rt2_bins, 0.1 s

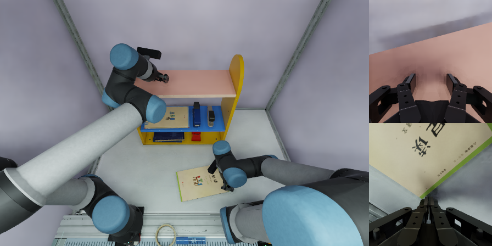R 157 -203 24, -29 -29 -91, 79 -60 -6, 1. L 519 153 438, 64 -23 -73, -34 -94 0, 50. Camera -133 32 898, 64 1 -77, 0 -100 -1

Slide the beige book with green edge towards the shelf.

0 127 130 128 128 128 126 255 128 128 128 128 128 128 104
